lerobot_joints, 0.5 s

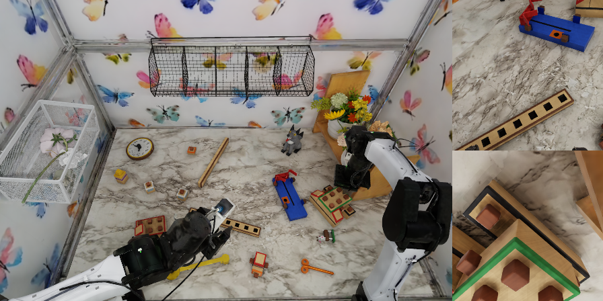R joints -7 109 90 -71 3 13, 355 -336 100, -1 -4 -100, -30 -95 4, 0. L joints -61 50 43 -27 -17 -1, 191 73 219, 66 -53 -53, -70 -70 -17, 54. Camera -120 62 867, 65 0 -76, -1 -100 0
{"right_j1.pos": -7.3, "right_j2.pos": 109.2, "right_j3.pos": 90.4, "right_j4.pos": -70.7, "right_j5.pos": 2.7, "right_j6.pos": 13.5, "right_grip.pos": 0, "left_j1.pos": -61.3, "left_j2.pos": 50.4, "left_j3.pos": 42.9, "left_j4.pos": -27.1, "left_j5.pos": -17.5, "left_j6.pos": -1.3, "left_grip.pos": 57}

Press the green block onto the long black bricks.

{"right_j1.pos": -5.5, "right_j2.pos": 108.0, "right_j3.pos": 87.9, "right_j4.pos": -68.5, "right_j5.pos": 2.3, "right_j6.pos": 15.2, "right_grip.pos": 0, "left_j1.pos": -61.3, "left_j2.pos": 50.4, "left_j3.pos": 42.9, "left_j4.pos": -27.1, "left_j5.pos": -17.5, "left_j6.pos": -1.3, "left_grip.pos": 57}
